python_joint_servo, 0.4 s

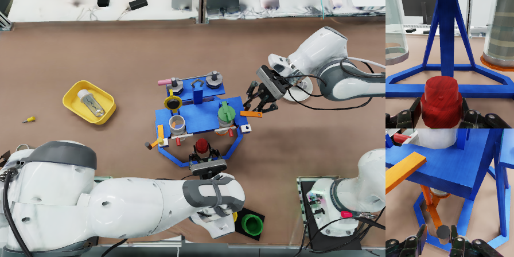R joints 118 -76 -88 -142 -49 128 -53, 322 -173 205, -31 56 -76, 87 49 1, 36. L joints -92 34 -1 -115 65 103 -151, 196 10 98, 91 18 -37, 19 -98 -1, 54. Camera -14 30 934, 33 2 -94, 0 -100 -2
right.servo_j([2.068, -1.329, -1.534, -2.478, -0.853, 2.226, -0.919])
right.gripper.move(0.036)
left.servo_j([-1.609, 0.589, -0.016, -2.007, 1.136, 1.798, -2.627])
left.gripper.move(0.054)

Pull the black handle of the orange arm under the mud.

left.servo_j([-1.628, 0.759, 0.055, -1.835, 1.243, 1.722, -2.621])
left.gripper.move(0.015)
